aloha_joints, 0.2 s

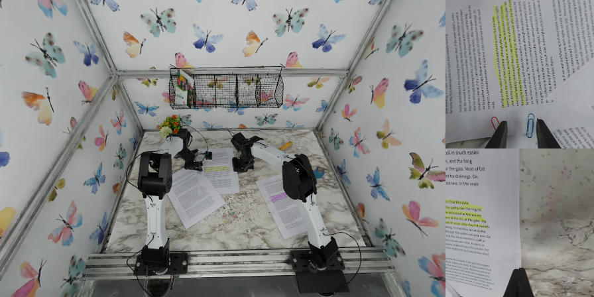R joints 32 136 114 -60 -6 28, 405 -27 38, 6 17 -98, 8 -98 -16, 2. L joints -7 129 100 -57 28 87, 432 176 47, 2 -46 -89, -100 8 -6, 30. Camera -122 73 873, 63 -2 -77, -2 -100 0
[-0.119, 2.251, 1.747, -0.988, 0.494, 1.518, 0.32, 0.562, 2.378, 1.989, -1.045, -0.099, 0.490, 0.03]

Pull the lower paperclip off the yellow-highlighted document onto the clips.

[-0.098, 2.323, 1.814, -1.103, 0.530, 1.626, 0.32, 0.561, 2.378, 1.995, -1.048, -0.103, 0.490, 0.01]
